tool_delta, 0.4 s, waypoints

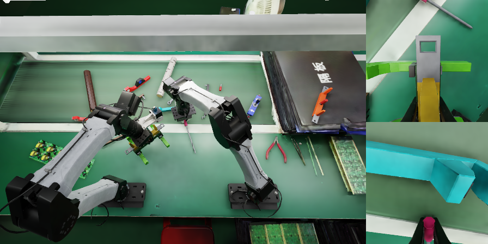R -5 760 323, 4 99 -13, 95 0 30, 13. L -147 653 202, 33 94 2, 63 -21 -75, 26. Camera 773, -1 92 38, 100 2 0

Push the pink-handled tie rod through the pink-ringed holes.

R511495463514505509487 L500500500500500500474
